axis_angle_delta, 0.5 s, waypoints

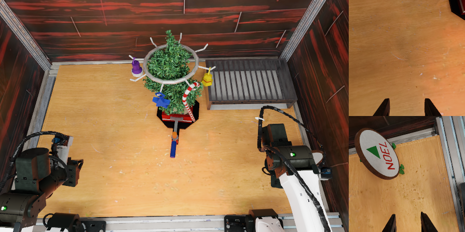R 147 -386 193, 8 -51 -86, -98 14 -17, 29. L 196 274 208, 64 -11 -76, -18 -98 0, 36. Camera -20 -46 924, 46 0 -89, -2 -100 -2

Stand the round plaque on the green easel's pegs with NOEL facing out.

right position: -0.1 0.3 0.3; rotation: 0.88 -0.48 -0.01 1.7; gripper: 3.0
left position: 0.0 0.0 0.0; rotation: -0.79 -0.38 -0.47 0.4; gripper: 3.6
